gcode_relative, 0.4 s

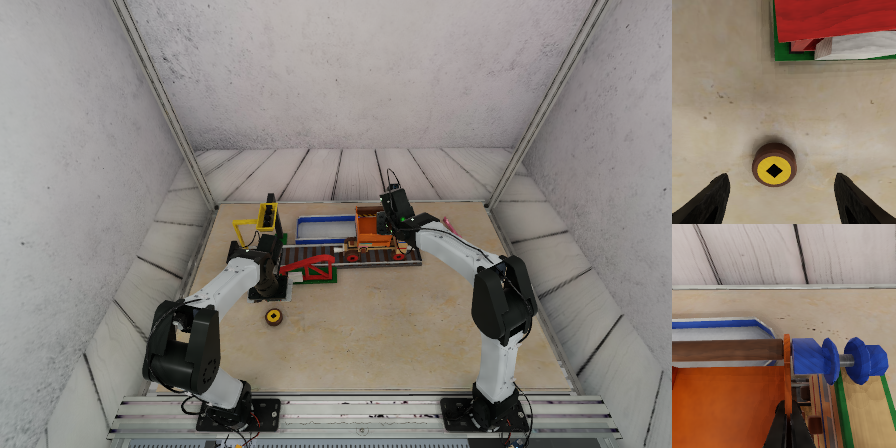R 507 -106 177, 75 2 -66, 3 -100 0, 4. L 287 245 77, 15 -2 -99, 2 -100 2, 76. Camera -125 54 880, 66 1 -75, 0 -100 -1

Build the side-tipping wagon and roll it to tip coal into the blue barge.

T1 G91 G1 X0.0 Y0.0 Z0.0 A0.0 B0.0 C0.0 S0.0
T2 G91 G1 X-6.7 Y1.8 Z-2.7 A0.3 B1.7 C0.2 S76.8
